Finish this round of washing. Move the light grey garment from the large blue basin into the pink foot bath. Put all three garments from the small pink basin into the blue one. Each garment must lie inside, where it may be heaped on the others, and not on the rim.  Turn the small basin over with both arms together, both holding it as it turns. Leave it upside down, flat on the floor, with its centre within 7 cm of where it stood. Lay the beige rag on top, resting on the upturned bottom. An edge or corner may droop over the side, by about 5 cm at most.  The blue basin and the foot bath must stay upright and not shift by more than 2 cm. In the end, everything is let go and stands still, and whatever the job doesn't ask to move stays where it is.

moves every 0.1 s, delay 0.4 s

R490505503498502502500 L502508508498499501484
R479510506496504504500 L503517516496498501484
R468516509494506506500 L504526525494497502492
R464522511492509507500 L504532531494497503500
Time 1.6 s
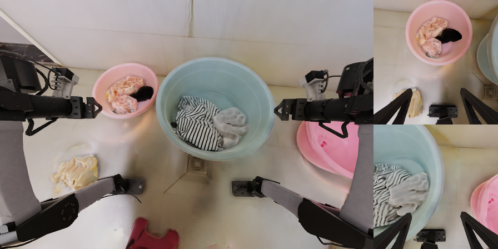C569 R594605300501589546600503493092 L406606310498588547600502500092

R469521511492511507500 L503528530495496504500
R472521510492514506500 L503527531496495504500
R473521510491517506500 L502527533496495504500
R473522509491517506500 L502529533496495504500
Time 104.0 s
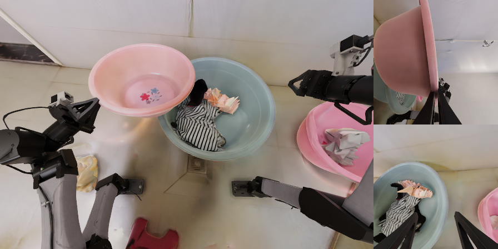C569 R592586312494573568598518489070 L432587305568495573495400498007

R458482529510479508500 L524490476509507501494
R464483525509481507500 L517488480509505500494
R467483523509483507500 L515485481509504499494
R471484519508484507500 L512484483509503499494
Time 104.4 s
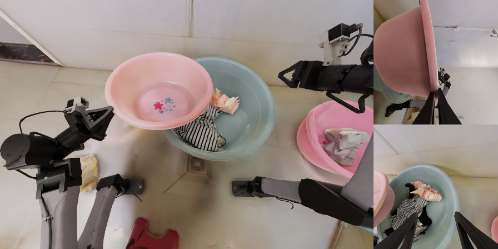C569 R583584320478568569596526505070 L445588297577496564493400501007

R472485517508485506500 L511484484510503499494
R475487515507486505500 L508483487510502499494
R480490511506489504500 L504483491511499499494
R482490510506490504500 L503481492512498499494
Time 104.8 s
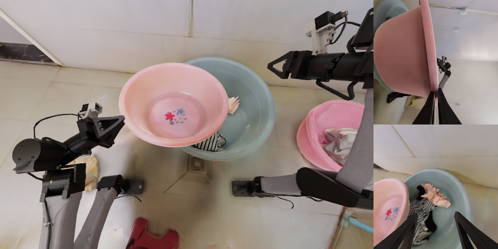C569 R575581328463563568592532522070 L453590290585495552492400504007

R484491508505491503500 L502480492513497499494
R484490509506491503500 L501480494513497499494
R484491509505492503500 L500479494513496499494
R485493509505492503500 L499479495513496499494
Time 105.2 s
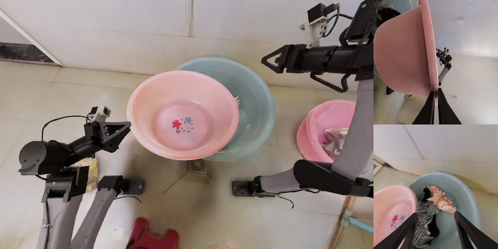C569 R570580332454558567588535531070 L458591286590495544491401508007

R485492509505492503500 L500479494513496498494
R488493508504493502500 L498479496513495498494
R490493506504494502500 L496479498514494498494
R492495504503495501500 L494478500514493499494
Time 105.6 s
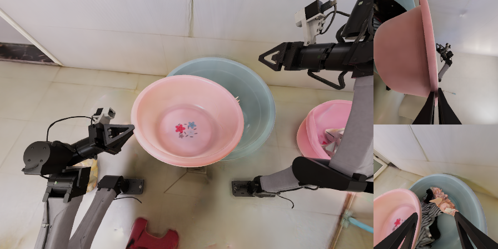C569 R567579334449556565586536536070 L461592283592495539491401509007

R492496502503495501500 L493477500515492499494
R493497502503496501500 L493476500515492499494
R493497502502496501500 L493476500515492499494
R494497502502497501500 L494477500515493499494
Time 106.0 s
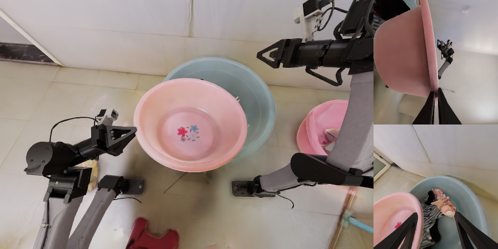C569 R566578336447554565584537539070 L462592282593495537490401511007

R496498502 L496479500513495500494
R498499501 L497483499510497500494
L498487498507498500494
L499490498505499500494
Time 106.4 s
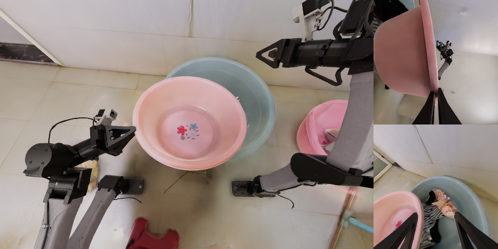C569 R565577336445553564583537541070 L462591282592494539490401508007

L499494499
L499497499
hold
hold
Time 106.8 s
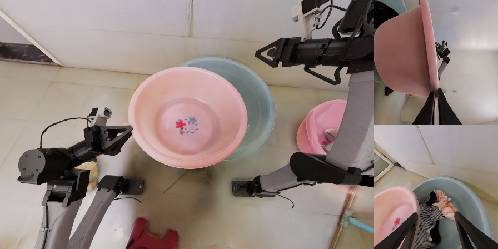C569 R564577337444552564583536543070 L461587282591489541489401498007

hold
hold
hold
hold
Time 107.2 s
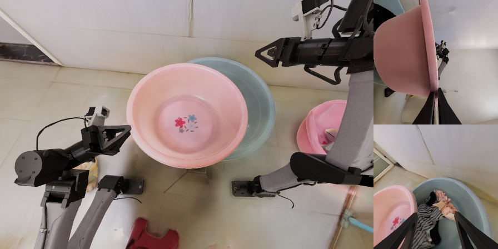C569 R564577337444552564583536543070 L461585282590488541489401496007

hold
hold
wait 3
R493500492499499499500 L509500494503503497494
R485501485498497498500 L517500489507506494494
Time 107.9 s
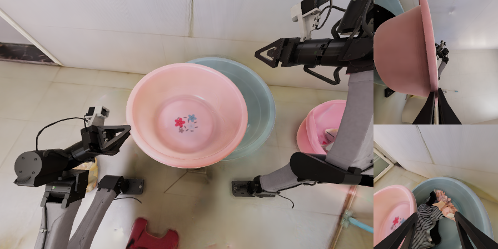C569 R564577337443552564582537543070 L461585282590488542489401495007

R475501475496495497500 L515501491507505494494
R472499467496495496500 L508505498503502495494
R478496466496497496500 L500505505501497497494
R480501463494498495500 L499506509499496497494
R483506466493499495500 L500508508498497498494
R485510469492500495500 L500509507498498499494
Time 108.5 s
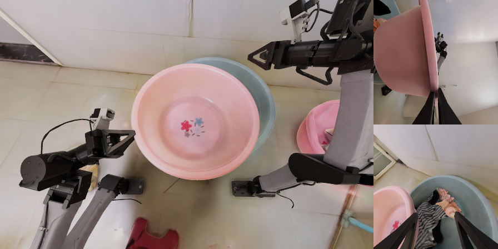C569 R557579335440554559580537547070 L465584277593483534486402490007

R491515475491501495500 L501508505
R496515480491502495500 L501505502
R499516483492502495500 L501502500
R500513484493502496500
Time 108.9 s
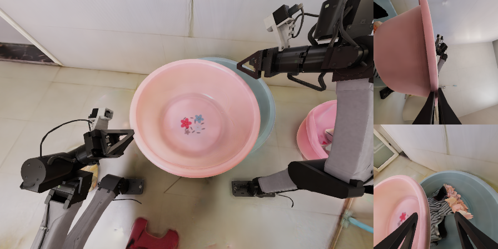C569 R548579327438558553578535552070 L465583278591481536484402488007

R502508486495502497500
R503504487496503497500
R504503487496503497500
R503505486496502497500
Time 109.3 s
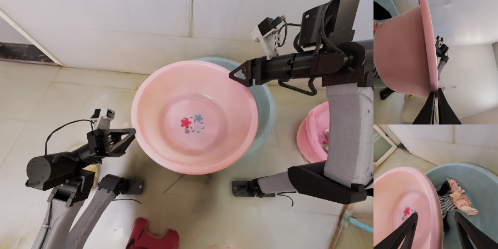C569 R543584324439564547578535552070 L465585279591481537484402490007

R504506486496502498500
R504507486496502498500
R504503488497502498500
R504498490499502498495
